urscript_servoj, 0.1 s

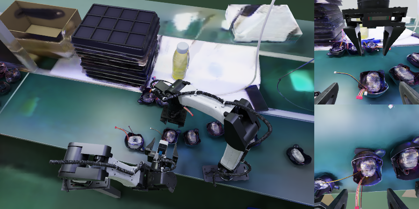R joints 45 101 80 -72 -5 64, 209 -85 119, -9 2 -100, -33 -94 1, 57. L joints -98 106 40 27 -77 -37, 118 -43 118, 94 -31 -14, -31 -95 -1, 91. Camera -153 -4 925, 50 -2 -86, -4 -100 -1
servoj([0.7789, 1.7574, 1.3938, -1.2588, -0.0815, 1.1146]) # right
rq_move(100) # right
servoj([-1.7033, 1.8443, 0.7023, 0.4671, -1.3383, -0.6484]) # left
rq_move(9) # left

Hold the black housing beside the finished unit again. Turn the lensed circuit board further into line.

halt
